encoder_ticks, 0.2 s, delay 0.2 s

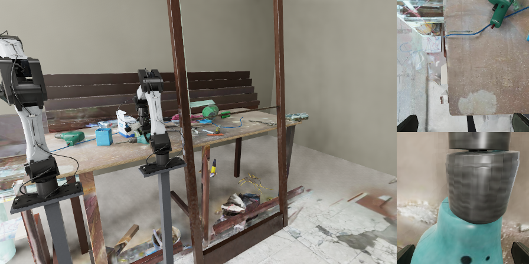R joints -6 108 73 -55 0 -96, 336 -256 32, 1 -1 -100, 100 1 1, 92. L joints 12 77 99 -83 7 11, 279 259 304, 48 -2 -88, -2 -100 1, 92. Camera -847 123 444, 81 -51 -30, -54 -84 0
1983,3277,2879,1426,2051,951,92,2185,2929,3173,1099,2125,2178,92

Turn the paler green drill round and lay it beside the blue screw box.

1983,3281,2863,1430,2054,964,47,2185,2929,3173,1099,2125,2178,92
